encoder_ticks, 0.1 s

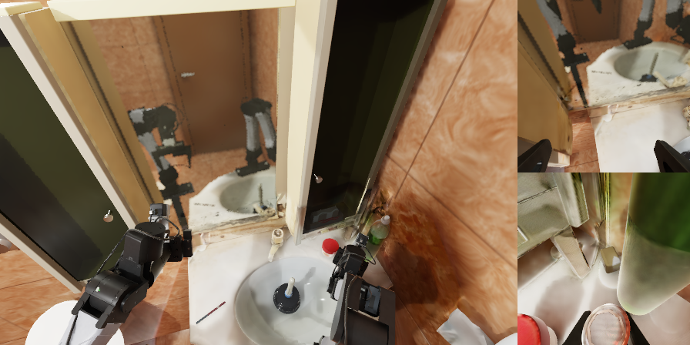R joints -26 90 23 39 9 4, 331 -415 66, 70 -52 -49, -59 -81 1, 27. L joints -23 53 67 -48 -19 -13, 280 176 316, 84 1 -54, 0 -100 -1, 92. Camera -69 -60 895, 71 -1 -71, -3 -100 -1
1752,3074,2305,2491,2154,2092,27,1785,2651,2807,1496,1831,1903,92

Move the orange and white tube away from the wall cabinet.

1754,3061,2301,2485,2145,2085,20,1785,2651,2807,1496,1831,1903,92
